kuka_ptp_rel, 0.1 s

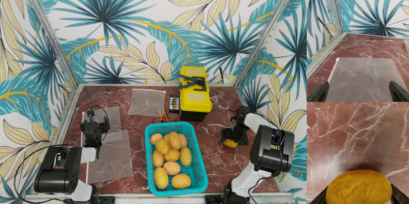R joints -19 100 63 -52 0 -5, 287 -398 34, -1 -1 -100, -22 -98 1, 84. L joints -1 87 22 48 -16 -4, 389 342 113, 92 25 -30, 26 -97 -1, 93. Camera -120 49 895, 63 -2 -78, -2 -100 2

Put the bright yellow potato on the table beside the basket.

R: PTP_REL {A1 -0.02, A2 -0.12, A3 -0.15, A4 0.12, A5 -0.03, A6 0.00}
R: GRIP(93.2)
